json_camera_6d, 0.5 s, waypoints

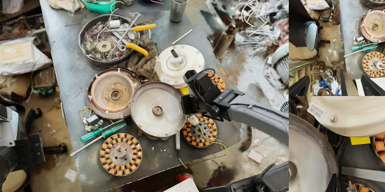R 154 26 913, -29 2 96, 94 -17 29, 3. L -306 124 602, -14 -9 99, 97 -20 12, 88. Camera 924, 0 -39 -92
{"right": {"position": [0.154, 0.026, 0.913], "rotation": [-0.165, -0.986, -0.031, 0.941, -0.167, 0.293], "gripper": 0.003}, "left": {"position": [-0.306, 0.124, 0.602], "rotation": [-0.186, -0.975, -0.117, 0.973, -0.200, 0.116], "gripper": 0.088}}

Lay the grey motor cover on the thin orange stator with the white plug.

{"right": {"position": [0.268, 0.053, 0.898], "rotation": [-0.178, -0.984, -0.028, 0.948, -0.179, 0.262], "gripper": 0.000}, "left": {"position": [-0.274, 0.067, 0.689], "rotation": [-0.067, -0.995, -0.074, 0.994, -0.073, 0.080], "gripper": 0.072}}
